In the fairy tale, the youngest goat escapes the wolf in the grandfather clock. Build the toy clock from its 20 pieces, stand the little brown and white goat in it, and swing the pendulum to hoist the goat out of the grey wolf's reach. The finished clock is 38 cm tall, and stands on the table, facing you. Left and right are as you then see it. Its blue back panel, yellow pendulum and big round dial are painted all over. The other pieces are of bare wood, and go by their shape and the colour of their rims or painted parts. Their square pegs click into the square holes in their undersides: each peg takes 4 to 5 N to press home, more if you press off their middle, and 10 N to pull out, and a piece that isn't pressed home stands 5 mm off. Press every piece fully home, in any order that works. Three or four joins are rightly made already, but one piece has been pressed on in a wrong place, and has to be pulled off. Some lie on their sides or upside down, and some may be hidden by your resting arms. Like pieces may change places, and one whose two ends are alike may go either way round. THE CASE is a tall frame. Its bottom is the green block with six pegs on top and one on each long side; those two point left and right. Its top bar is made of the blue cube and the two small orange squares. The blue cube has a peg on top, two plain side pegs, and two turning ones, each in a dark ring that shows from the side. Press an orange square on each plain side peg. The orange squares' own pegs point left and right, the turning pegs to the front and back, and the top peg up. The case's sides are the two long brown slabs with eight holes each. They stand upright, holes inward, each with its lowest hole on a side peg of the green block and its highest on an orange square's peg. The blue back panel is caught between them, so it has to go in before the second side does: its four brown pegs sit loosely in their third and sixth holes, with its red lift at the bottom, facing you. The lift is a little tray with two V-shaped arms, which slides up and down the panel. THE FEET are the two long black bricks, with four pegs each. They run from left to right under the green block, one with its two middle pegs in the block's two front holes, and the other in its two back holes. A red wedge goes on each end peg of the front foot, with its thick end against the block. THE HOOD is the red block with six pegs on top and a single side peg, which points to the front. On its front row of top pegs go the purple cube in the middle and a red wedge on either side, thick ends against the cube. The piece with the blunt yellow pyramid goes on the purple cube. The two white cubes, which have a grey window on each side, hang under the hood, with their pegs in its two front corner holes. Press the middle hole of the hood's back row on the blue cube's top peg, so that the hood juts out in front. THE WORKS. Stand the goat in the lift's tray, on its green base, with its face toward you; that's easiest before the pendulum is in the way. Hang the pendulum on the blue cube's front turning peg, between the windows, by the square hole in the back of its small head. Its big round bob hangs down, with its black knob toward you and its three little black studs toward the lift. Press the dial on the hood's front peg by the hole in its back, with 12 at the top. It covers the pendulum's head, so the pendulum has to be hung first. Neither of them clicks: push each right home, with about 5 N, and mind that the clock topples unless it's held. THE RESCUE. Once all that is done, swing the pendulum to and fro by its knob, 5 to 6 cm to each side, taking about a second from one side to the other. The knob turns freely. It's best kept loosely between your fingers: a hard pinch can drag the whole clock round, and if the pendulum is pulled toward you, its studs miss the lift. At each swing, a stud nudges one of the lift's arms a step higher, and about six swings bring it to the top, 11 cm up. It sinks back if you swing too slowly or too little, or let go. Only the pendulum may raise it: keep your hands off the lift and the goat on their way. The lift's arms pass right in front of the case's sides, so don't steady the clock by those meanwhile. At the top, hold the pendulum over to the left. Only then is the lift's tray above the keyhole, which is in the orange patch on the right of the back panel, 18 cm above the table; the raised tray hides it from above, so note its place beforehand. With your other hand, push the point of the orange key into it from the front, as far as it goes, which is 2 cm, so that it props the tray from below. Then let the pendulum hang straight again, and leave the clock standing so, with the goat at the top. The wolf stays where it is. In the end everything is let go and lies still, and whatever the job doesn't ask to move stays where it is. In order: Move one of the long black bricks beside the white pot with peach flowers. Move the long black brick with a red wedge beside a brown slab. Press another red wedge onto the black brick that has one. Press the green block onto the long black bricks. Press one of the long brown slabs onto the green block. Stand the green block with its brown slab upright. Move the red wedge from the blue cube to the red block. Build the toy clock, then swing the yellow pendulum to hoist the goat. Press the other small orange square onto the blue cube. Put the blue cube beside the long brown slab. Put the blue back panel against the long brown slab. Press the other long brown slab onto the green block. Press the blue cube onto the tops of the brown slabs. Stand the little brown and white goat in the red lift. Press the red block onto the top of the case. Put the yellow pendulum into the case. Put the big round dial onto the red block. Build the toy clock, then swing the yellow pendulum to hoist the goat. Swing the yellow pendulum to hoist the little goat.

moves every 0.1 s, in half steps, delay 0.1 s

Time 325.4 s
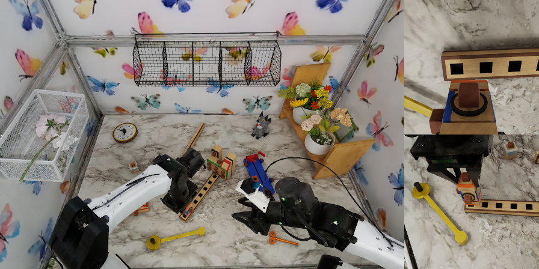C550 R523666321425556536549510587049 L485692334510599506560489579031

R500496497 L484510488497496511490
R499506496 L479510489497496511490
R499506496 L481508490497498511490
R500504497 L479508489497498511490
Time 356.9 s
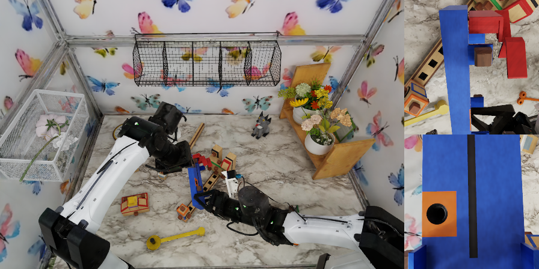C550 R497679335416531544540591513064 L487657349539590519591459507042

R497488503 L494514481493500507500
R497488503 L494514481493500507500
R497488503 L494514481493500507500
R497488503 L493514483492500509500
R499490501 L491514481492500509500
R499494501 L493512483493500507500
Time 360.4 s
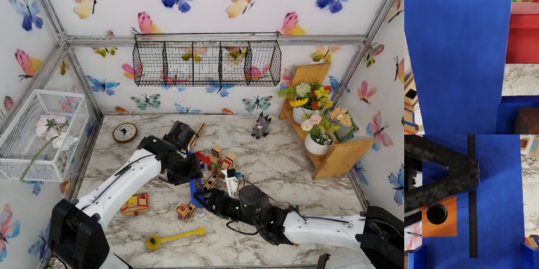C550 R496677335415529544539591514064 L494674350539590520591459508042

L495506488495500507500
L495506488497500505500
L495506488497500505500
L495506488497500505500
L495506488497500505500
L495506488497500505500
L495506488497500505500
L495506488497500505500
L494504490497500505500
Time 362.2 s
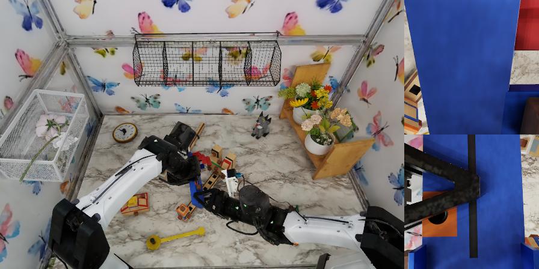C550 R496677335415529544539591514064 L493675349537591518592461509020

L499500499500500500488
L499500499500500500488
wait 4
R501502501500500500518
R501502501500500500518
R500502500500500500515
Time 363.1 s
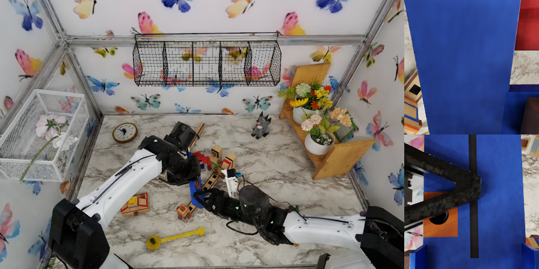C550 R496676335415528544538591515073 L493675349537591518592461509020

R501510499
R503516500496502496500
R504518499495500494500
R504518499495500494500
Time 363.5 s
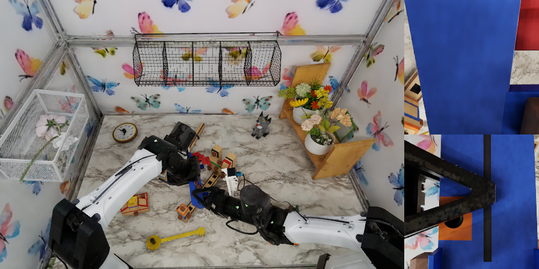C550 R496674335414526544536592516080 L493675349537591518592461509020

R503518497495500494500
R528512489495502494500
R551504482495502494500
R570500473495502494500
R571502472493500493500
R549522477504492483500 L494500505501510510490
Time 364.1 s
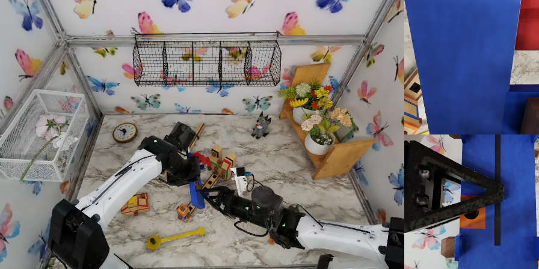C550 R503668333414521547532593518081 L493675348537591518592461509020

R529548485511486474500 L488498505502522520490
R520570490528480465500 L485500510501540534490
R522578491542476463500 L484506515502554544490
R526580493553474461500 L480514510499564549490
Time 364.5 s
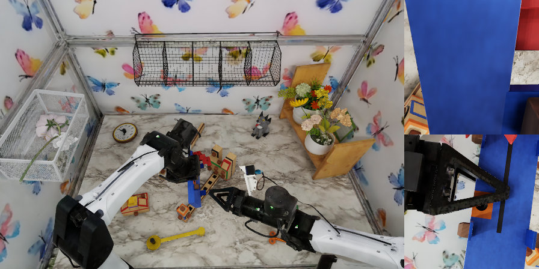C550 R508667333413519546536588531081 L492674350531594516595469499020

R524572494562474464500 L473520503494570553490
R524574500563476460500 L485516513497572545490
R524578506563478457500 L500514530504574537490
R529584517561482451500 L516522536504566526490
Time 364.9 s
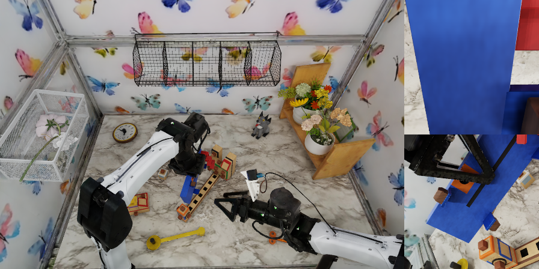C550 R513675334413520544545567559081 L492675355514598510594490468020

R530590524558484448500 L525532540506558519490
R533596535554486444500 L510548515498538515490
R533598540550486439500 L496558493491524514490
R529590539543486443500 L491544487491512511490
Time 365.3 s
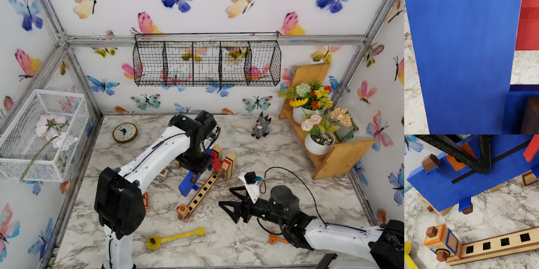C550 R518685340416526548554534576081 L494680359509599510583498445020

R523576535536486447500 L491532487493506507490
R514558528525488459500 L499518496496504504490
R510550520516490467500 L500514497
R508546506503492476500 L500510497
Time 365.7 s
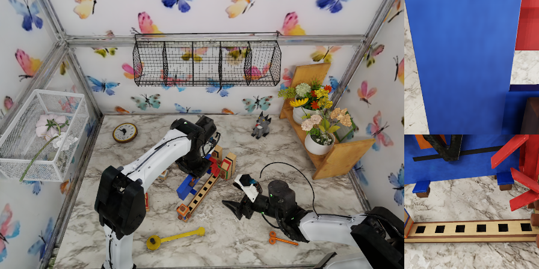C550 R522692347421533552556505583081 L493684358507600507582499442020

R506542498495494483500 L499510496
R506548486489496488500 L500510494
R506560476486498491500 L499510496
R506560476485498492500 L499510493
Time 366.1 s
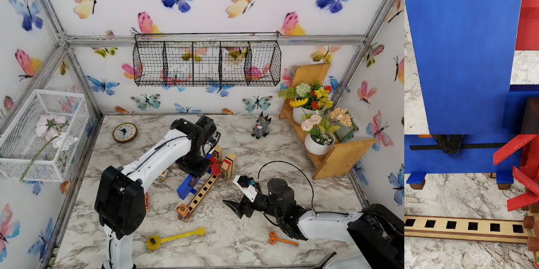C550 R522693348422535552554497584081 L493684359507599508581499442020

R507556478485500492500 L499510493
R505540485488500492500 L499510493
R504536486489500494500 L498510494
R505538485486500494500 L498510494
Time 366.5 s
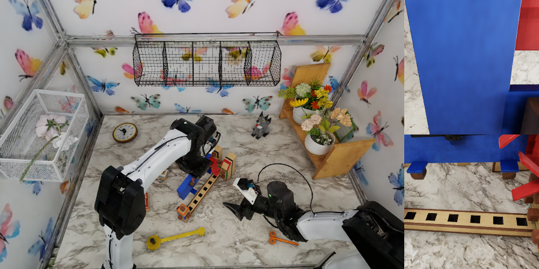C550 R523695347422535552554497584081 L493684359507599508581499442020

R506538486486500494500 L499510493
R505542485485500492500 L499510493
R505542485485500492500 L499510493
R505542485485500492500 L498510494
R505542485485500492500 L498510494
R505542485485500492500 L498510494
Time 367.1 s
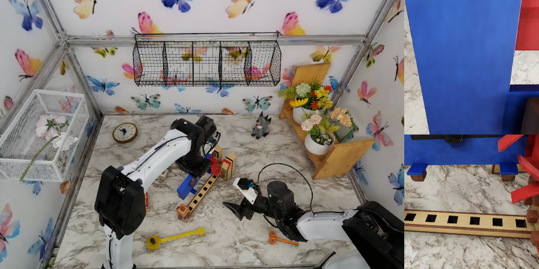C550 R523695347422535552554497584081 L493684359507599508581499442020

R506538486486500494500 L498510494
R506530489489500494500 L498510494
R505518493492502497500 L499510496
R503514495493502498500 L500510497
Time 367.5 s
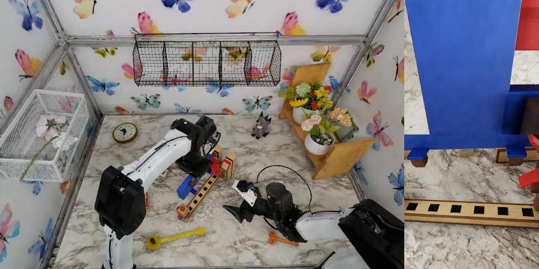C550 R523698346422538550554498584081 L494684358507599507581499442020

R503512495495500497500 L500506497
R504512496493500498500
R503512497493500498500
R503510497493500498500
R503510497493500498500
R503510497
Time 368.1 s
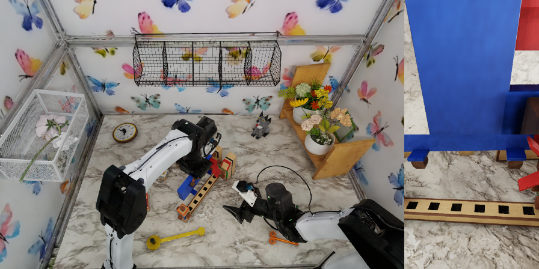C550 R523699346423539550554498584081 L494685358506600507581499441020

R503508497
R503508497
R503508497
R503508497
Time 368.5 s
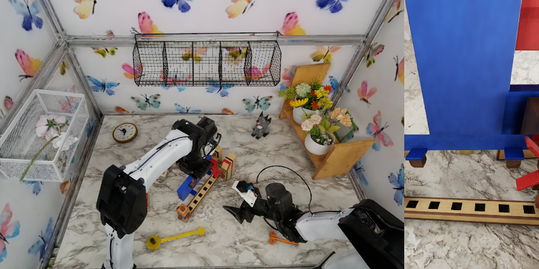C550 R523699346423539550554498584081 L493685358506600506581499441020

R503508497
R503508497
R501506499
R500504497
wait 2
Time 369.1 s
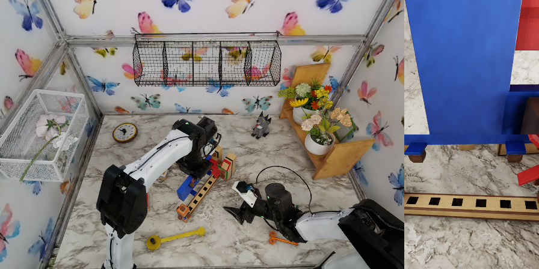C550 R523700346423541549554499584081 L493685358506600506581499441020

hold
L500502500
L500508500499500501490
L501516499
L503522500
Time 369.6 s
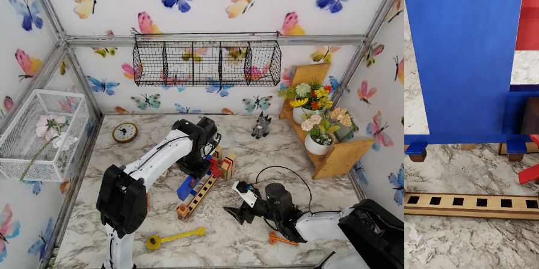C550 R523700345423541549553500585081 L493686358505600506581499441020

L503528500
L500532500
L501534501
L500534503
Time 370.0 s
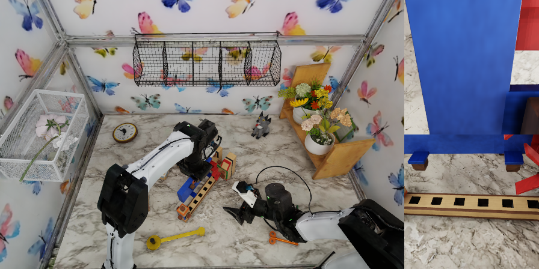C550 R523700345423541548553500585081 L494688358505600504581499441020

L501534504
L503534503
L503534503
L503534503
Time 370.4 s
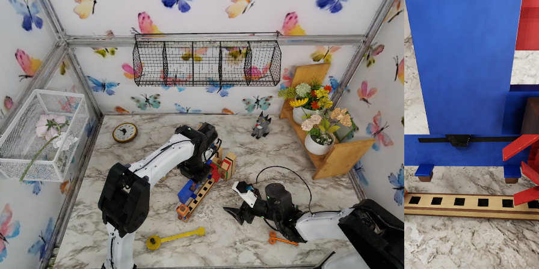C550 R523700345423541548553500585081 L494693358505600505581499441020

L503534503
L503530503
L501524501
L501522501
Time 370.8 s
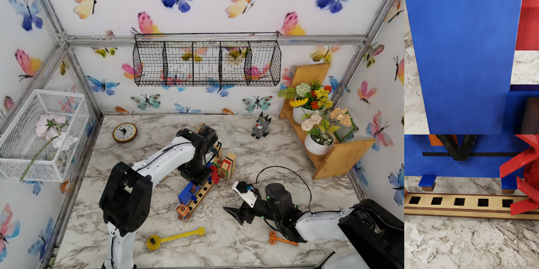C550 R523700345423541548553500585081 L494696358505600504581499441020

L501520501
L500522500
L499522499
L499522499
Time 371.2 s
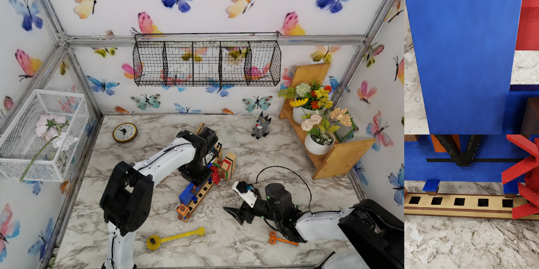C550 R523700345423541548553500585081 L494698358505600505581499441020

L499522499
L499518499
L497514497
L497512497
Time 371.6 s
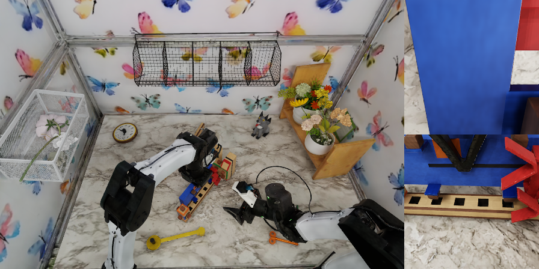C550 R523700345423541548553500585081 L494700359505600505581499441020

L497510497
L497510497
L497510497
L497510497
L497510497
L497510497
L497508497
L497506497
hold
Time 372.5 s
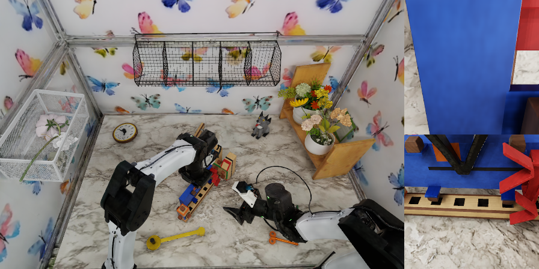C550 R523700345423541548553500585081 L494701358505600505581499441020

hold
hold
hold
L500500500
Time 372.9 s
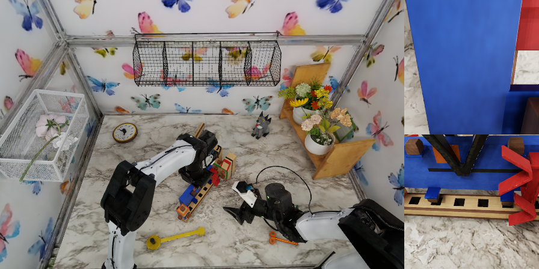C550 R523700345423541548553500585081 L494701358505600505581499441020

L501500501
hold
L500500503
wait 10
L503498503
L503500503
L501500504
L501498504
L503498503
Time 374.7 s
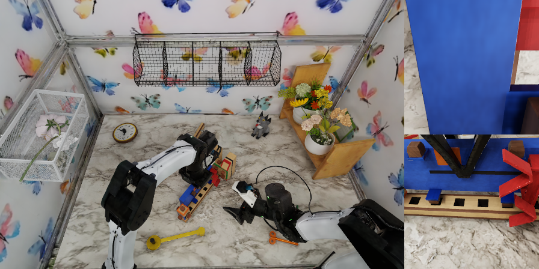C550 R523700345423541548553500585081 L494702359505600505581499441020

L503496503
L503496503
L501496501
L503496503
L503496503
L500496503
L501496504
L503496503
L503496503
L503496503
L503496503
L503496503
L503496503
L503498503
hold
L501502501
L501504501
L501506501
L500508500
L500510500
L499512499
L500514497
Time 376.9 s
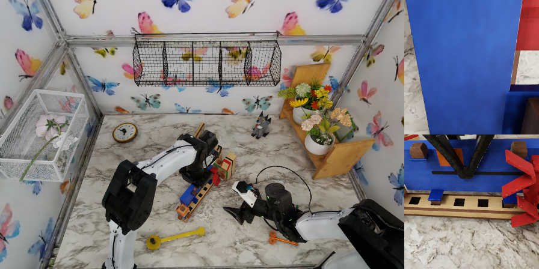C550 R523700345423541548553500585081 L495702359505600505581499441020

L500516497
L500518497
L500520497
L500520497
L500518497
L500516497
L500516497
L500516497
L500516497
L500516497
L500516497
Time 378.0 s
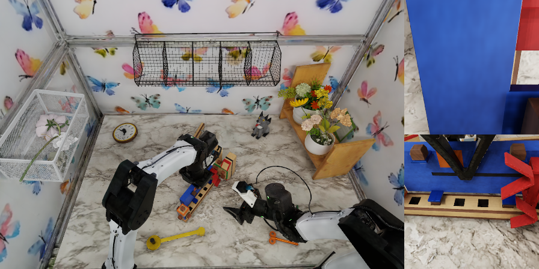C550 R523700345423541548553500585081 L495703359505600505581499441020

L500512497
L500506497
L500504497
L500504497
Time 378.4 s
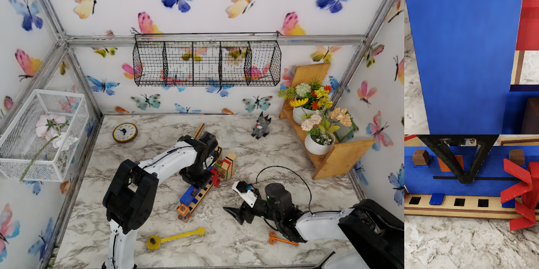C550 R523700345423541548553500585081 L495704359505600505581499441020

L500504497
L500504497
L500504497
L500504497
L500504497
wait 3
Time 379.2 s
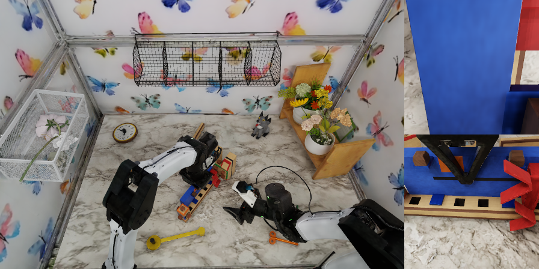C550 R523700345423541548553500585081 L495704359505600505581499441020

L499502499499500499523
L499502499499500499523
L500500497499500499518
L499498496
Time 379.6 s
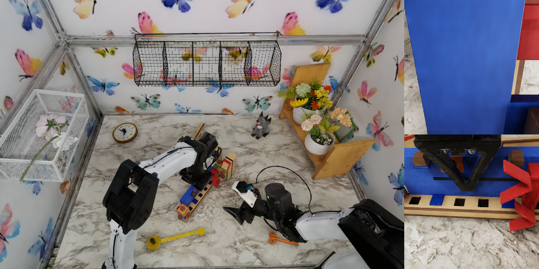C550 R523700345423541548553500585081 L495705360506600506581499441041

L496498496
L496498493
L496496493
L496496493
L496496493
L496496493
R524492494499510499500 L491476490496500501500
R550484487496518496500 L485456484494500502500
R576454483496530496500 L491430492497500500500
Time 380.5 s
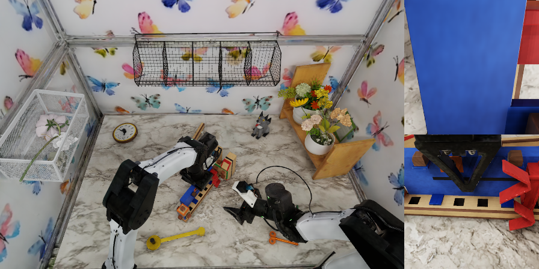C550 R524699345423541550554500584081 L495705359505600505581499441042

R593438481492538494500 L500406506503498495500
R596430482489542494500 L514380552525496477500
R600436483485546492500 L522366588543494464500
R587418490490542501500 L503358615562488455500
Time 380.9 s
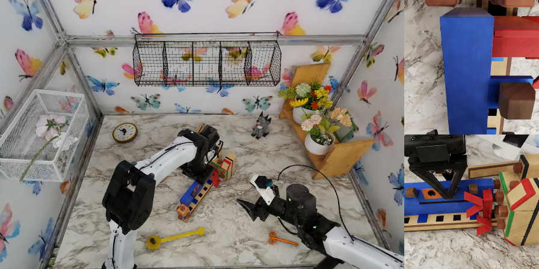C550 R536681344431533564567497574081 L497696362508599510581499442042

R578394492497540508500 L485352639574484448500
R563398492502532511500 L471388651575482452496
R550404493503526513500 L471428654570484459500
R536432495502520511500 L482476658564488467500
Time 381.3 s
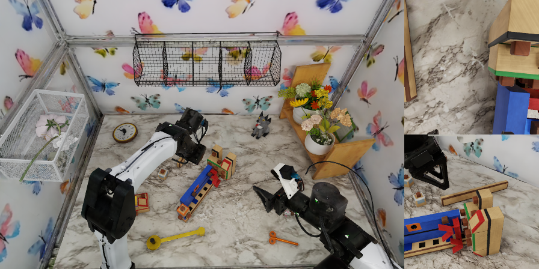C550 R546658342441523577579498561081 L493681381525588541587498451040

R527452497501514510500 L489498659560492471500
R517474498498510507500 L484528645548494479500
R513486499498506504500 L474554627538494485500
R508494500 L473558599523494493500
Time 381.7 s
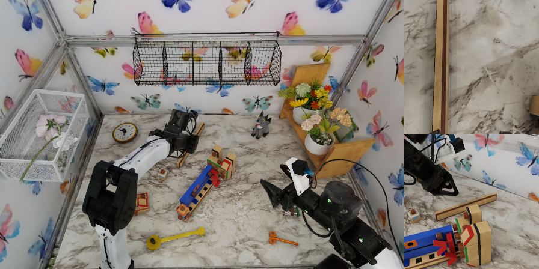C550 R550651341444519581582500557081 L488688400530574561591498458039

R507496499 L480546582516496497500
R497496503 L499520568513500497500
R487496506 L513496560513504497500
R488496508 L513470550514504495500
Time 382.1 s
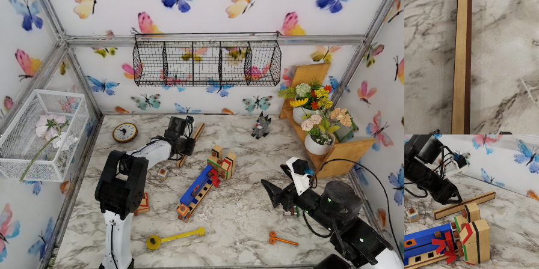C550 R550651342445520581583501556081 L486702409527574562592498461039

R493492507 L508462539513504497500
R501486507505504506500 L504464526511504498500
R502482506505504506500 L503470521510504499500
R501482504505504506500 L499484514509504498500
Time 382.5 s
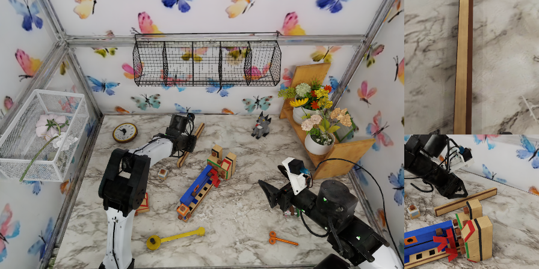C550 R549653342445522581583501556081 L487701412528572564592498461039

R501486504505504506500 L495494510509504498500
R501486504505504506500 L495494510509504498500
R500486503505502506500 L495494507507504499500
R500486503504502504500 L497486511507504499500
